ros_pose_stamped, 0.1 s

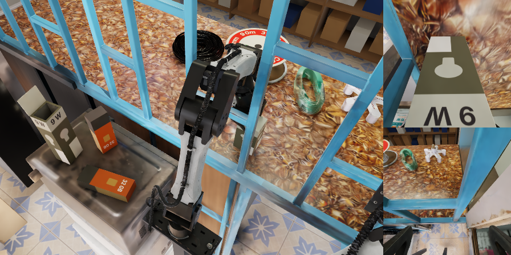R 188 -218 325, 83 -2 -55, -2 -100 0, 94. L 354 156 123, 3 -32 -95, 100 0 3, 53. Camera -231 -22 828, 52 36 -78, 57 -82 0
right_pose: {position: {x: 0.1880, y: -0.2177, z: 0.3251}, orientation: {x: 0.881, y: -0.011, z: 0.473, w: 0.004}}
right_gripper: {position: 0.0940}
left_pose: {position: {x: 0.3545, y: 0.1564, z: 0.1229}, orientation: {x: 0.698, y: 0.697, z: -0.105, w: 0.127}}
left_gripper: {position: 0.0532}

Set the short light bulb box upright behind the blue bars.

right_pose: {position: {x: 0.1880, y: -0.2176, z: 0.3251}, orientation: {x: 0.881, y: -0.011, z: 0.473, w: 0.004}}
left_pose: {position: {x: 0.3515, y: 0.1514, z: 0.1164}, orientation: {x: 0.701, y: 0.693, z: -0.111, w: 0.130}}
left_gripper: {position: 0.0481}
